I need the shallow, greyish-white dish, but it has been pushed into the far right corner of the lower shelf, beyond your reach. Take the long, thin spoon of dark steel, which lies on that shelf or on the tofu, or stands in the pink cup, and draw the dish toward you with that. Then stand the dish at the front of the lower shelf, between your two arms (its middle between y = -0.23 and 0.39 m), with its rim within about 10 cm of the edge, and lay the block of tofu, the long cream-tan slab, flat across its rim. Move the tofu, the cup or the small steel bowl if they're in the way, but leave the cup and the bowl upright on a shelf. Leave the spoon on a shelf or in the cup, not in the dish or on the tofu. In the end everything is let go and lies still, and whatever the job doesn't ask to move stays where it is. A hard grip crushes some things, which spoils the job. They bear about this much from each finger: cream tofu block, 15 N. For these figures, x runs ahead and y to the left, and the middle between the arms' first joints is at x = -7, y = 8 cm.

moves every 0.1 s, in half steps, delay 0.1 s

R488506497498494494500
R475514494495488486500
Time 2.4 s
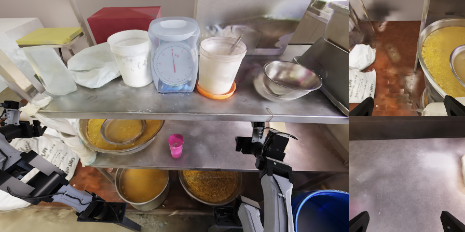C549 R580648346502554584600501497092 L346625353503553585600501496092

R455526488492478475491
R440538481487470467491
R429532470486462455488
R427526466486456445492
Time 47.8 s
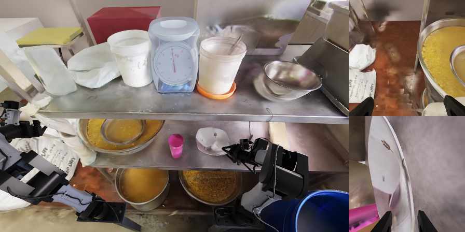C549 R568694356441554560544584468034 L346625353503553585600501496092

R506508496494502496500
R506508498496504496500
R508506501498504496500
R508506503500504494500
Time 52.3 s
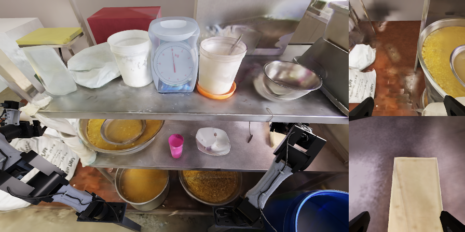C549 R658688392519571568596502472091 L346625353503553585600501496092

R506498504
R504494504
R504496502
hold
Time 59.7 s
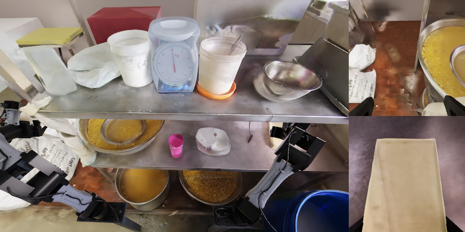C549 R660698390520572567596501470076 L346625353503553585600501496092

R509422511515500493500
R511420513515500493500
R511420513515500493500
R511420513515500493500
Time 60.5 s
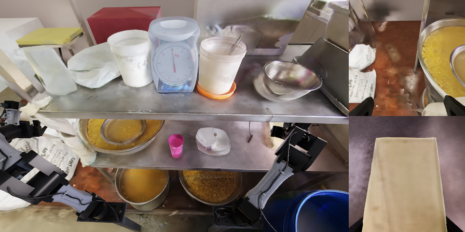C549 R659694388519573566595502469076 L346625353503553585600501496092

R516464521513498491500
R512476519509498493500
R509482517507498493500
R509484515506498496500
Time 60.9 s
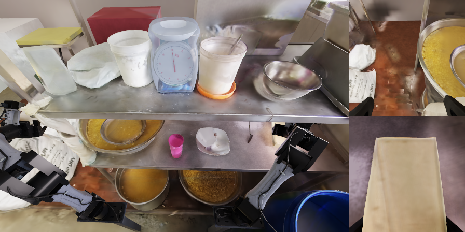C549 R660690389521570568595502469076 L346625353503553585600501496092

R507486513506498496500
R507490509
R502500506
R500508500
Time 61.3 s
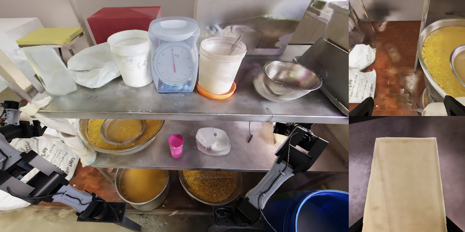C549 R661688391522567571595500470076 L346625353503553585600501496092

R498510498
R498510498
R498510498
R498508498
R498510498
R498510498
R498508498
R498508498
R482502497
R465494495498498500500
R435482487496496500500
R408470481496494502500
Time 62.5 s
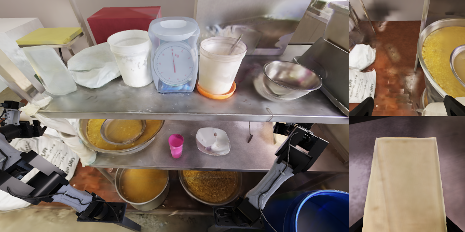C549 R660688390522567571596501470076 L346625353503553585600501496092

R382454483496494500500
R377444488498494498500
R376452486498496496500
R380470482496498498500
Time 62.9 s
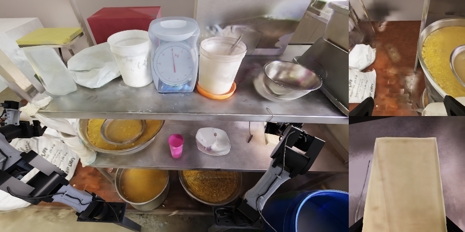C549 R642683389516568571597502477076 L346625353503553585600501496092

R384488477494502498500
R388498477492504499500
R390500477492504499500
R392494479494504498500
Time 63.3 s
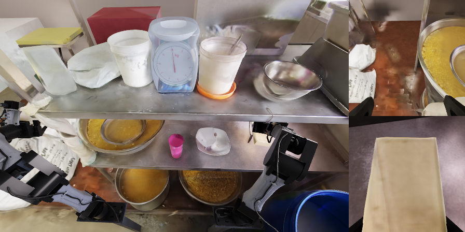C549 R621679388511569571599502483076 L346625353503553585600501496092

R394490478494506496500
R396490476494506496500
R397494472494506496500
R397500464492506497500
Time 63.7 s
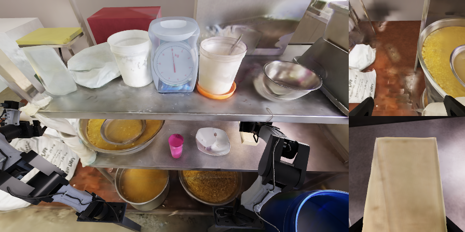C549 R601675388507569572599501489076 L346625353503553585600501496092

R400510458490506497500
R402518456488506497500
R404528452486508497500
R408536449484508495500
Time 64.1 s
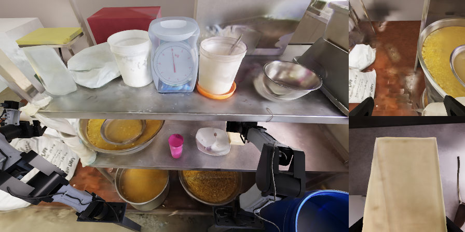C549 R580672386502568573600502496076 L346625353503553585600501496092

R411546445483508493500
R417552444485508493500
R435552445487510491500
R450548452489512491500
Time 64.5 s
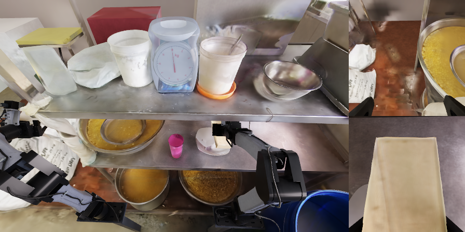C549 R560676381495571570600503503076 L346625353503553585600501496092

R477534464493514489500
R494524474497516488500
R515518481499518488500
R527516484499518488500
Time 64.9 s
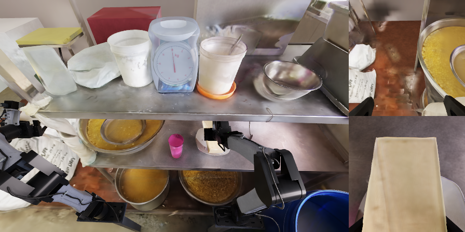C549 R550679377493574567600504506076 L346625353503553585600501496092

R531514485499518488500
R531512487501516488500
R531512487501516488500
R529514488499514488500
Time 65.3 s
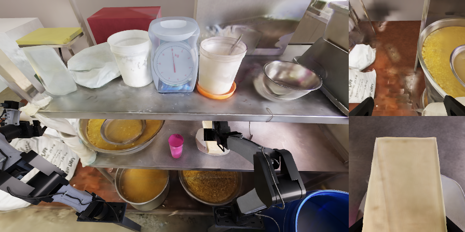C549 R550680377494574567600504504076 L346625353503553585600501496092

R527512490499512488500
R522508494499510490500
R516504497499508492500
R510500499502504494500
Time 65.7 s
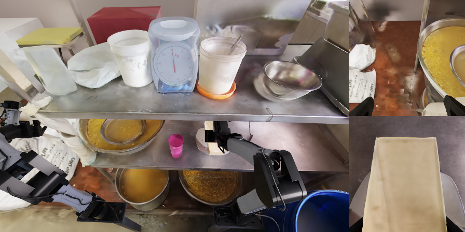C549 R552681375500574567600500500076 L346625353503553585600501496092

R504498500
hold
hold
hold
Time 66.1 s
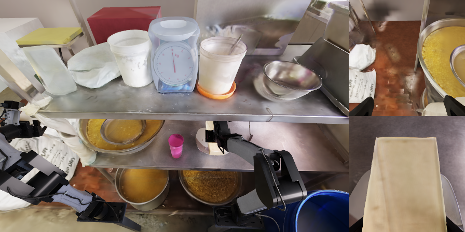C549 R553681375503574568600498498076 L346625353503553585600501496092

hold
R496516502
R492530503
R492538505
R492546505496500500500
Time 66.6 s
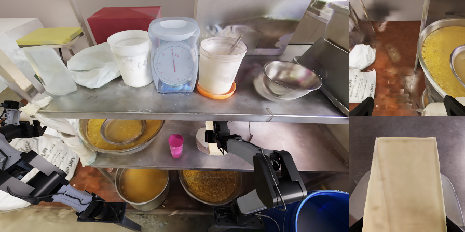C549 R553682375502572569600499498076 L346625353503553585600501496092

R496548506
R498550504494502498500
R500544502492502499500
R500536500492502501500
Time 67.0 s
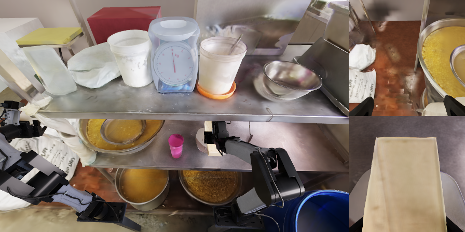C549 R552685376502572570600499499076 L346625353503553585600501496092

R500530502494502500500
R500528502494502500500
R502528500494502500516
R502530498492502501516
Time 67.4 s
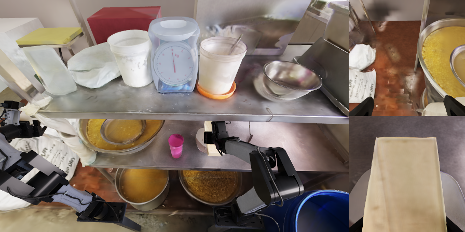C549 R552684377502570571600499499079 L346625353503553585600501496092

R503538490486500499510
R504556474476500496500
R506556469474498496500
R506546469478498496500
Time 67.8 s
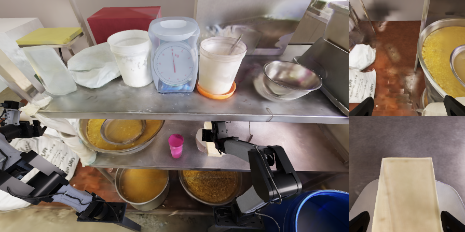C549 R552683380502567574600500498091 L346625353503553585600501496092

R504534472480498498500
R502528474482498497500
R502524478486498497500
R501518484490498499500
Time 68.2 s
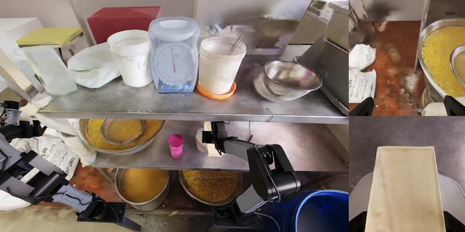C549 R552686378502571570600499498091 L346625353503553585600501496092

R499510490494498500500
R500506494
R498502498
hold
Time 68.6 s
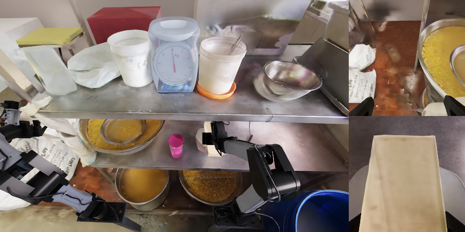C549 R552688376503573568600498498091 L346625353503553585600501496092

hold
R498486496
R499470490
R500454480
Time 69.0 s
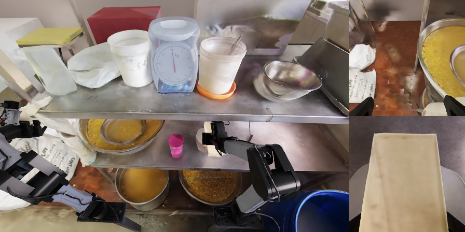C549 R552689375503574567600498498091 L346625353503553585600501496092

R502434474508500501500
R499422458516500501500
R497426440518502501500
R496446420518502499500
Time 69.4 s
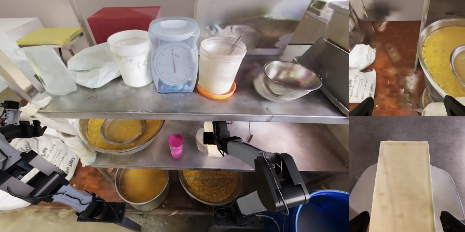C549 R552680372501572570600499499091 L346625353503553585600501496092

R501464410514504497500
R508476423512506495500
R513478439510508495500
R515490463506510496500
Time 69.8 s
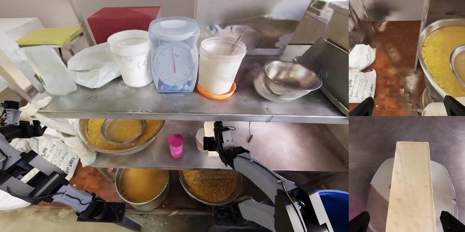C549 R549672360498565576600500502091 L346625353503553585600501496092

R516500477504510496500
R517508487502510496500
R515508489502508496500
R513504489502508498500
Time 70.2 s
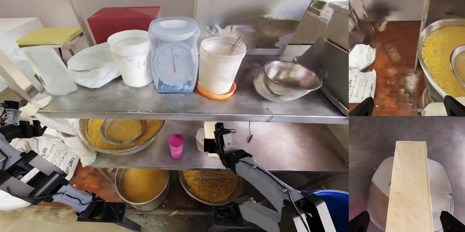C549 R550671358500564576600499501091 L346625353503553585600501496092

R513502491502506498500
R509500493502506498500
R506496496
R504498498
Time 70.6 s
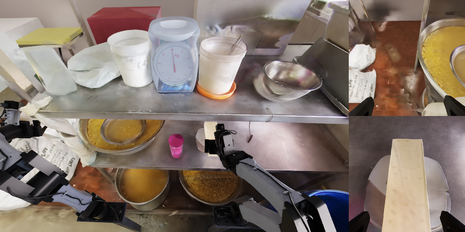C549 R551672357502564577600498499091 L346625353503553585600501496092

hold
hold
hold
hold
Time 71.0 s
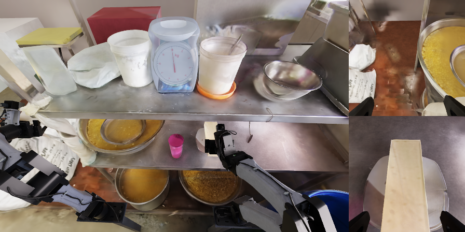C549 R551671356503564577600498498091 L346625353503553585600501496092

hold
hold
hold
hold
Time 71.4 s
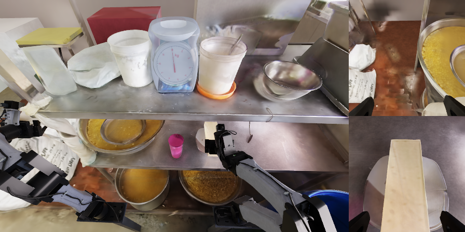C549 R551672356503564577600498498091 L346625353503553585600501496092

hold
hold
hold
hold
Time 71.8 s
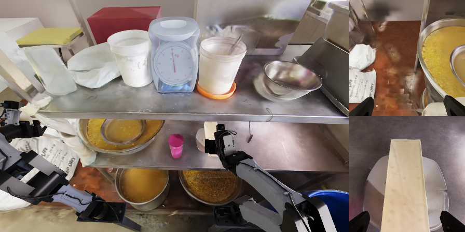C549 R551672356503564577600498498091 L346625353503553585600501496092

hold
hold
hold
hold
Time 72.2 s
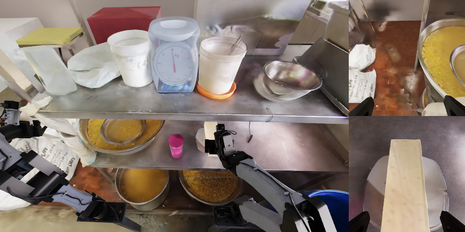C549 R551672356503564577600498498091 L346625353503553585600501496092

done
